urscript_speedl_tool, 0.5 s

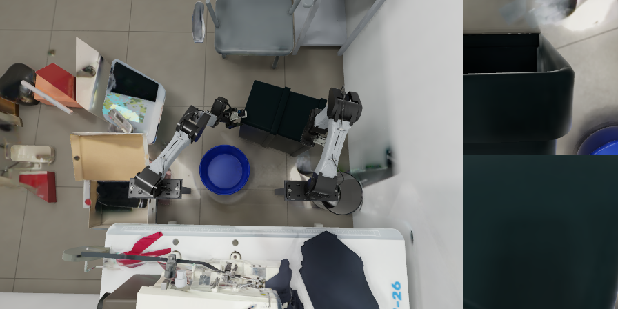R 51 1327 415, 80 60 6, 7 0 -100, 59. L 399 1271 282, 11 99 -5, -33 -1 -94, 0. Camera 1705, 0 99 16, 100 0 0

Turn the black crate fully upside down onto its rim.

speedl(in_tool([0.018, 0.010, 0.005, 0.00, -0.01, 0.01]), a=5) # right
rq_move(120) # right
speedl(in_tool([0.015, 0.002, 0.001, 0.00, 0.00, -0.02]), a=5) # left
rq_move(255) # left
